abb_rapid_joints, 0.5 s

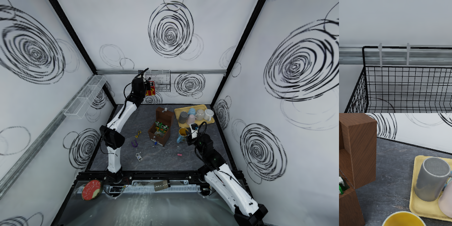R joints 27 31 35 -22 5 2, 241 -197 261, 88 35 -31, 37 -93 0, 30. L joints -24 120 128 -12 -24 -1, 588 121 441, 100 0 -4, 0 -100 0, 9. Camera -121 -57 892, 64 -1 -77, -1 -100 1
T_ROB_R: MoveAbsJ [27.4,30.8,34.6,-22.2,5.0,2.1], vmax, fine, tool0;
T_ROB_R: g_MoveTo 30.1;
T_ROB_L: MoveAbsJ [-23.5,119.7,128.4,-11.9,-23.6,-1.2], vmax, fine, tool0;
T_ROB_L: g_MoveTo 9.0;

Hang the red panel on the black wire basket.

T_ROB_R: g_MoveTo 30.3;
T_ROB_L: MoveAbsJ [-24.2,116.2,117.7,-5.6,-23.8,-1.8], vmax, fine, tool0;
T_ROB_L: g_MoveTo 4.1;
